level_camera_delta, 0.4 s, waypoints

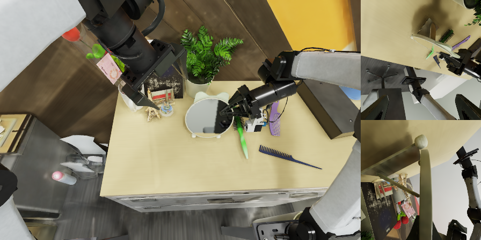R 147 433 296, -87 45 -18, -1 -40 -92, 9. L -13 293 254, 52 85 -2, 66 -38 65, 89. Camera 556, 3 85 52, 100 -3 0

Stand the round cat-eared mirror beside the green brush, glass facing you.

R504515505494504499491 L500500500500500500501
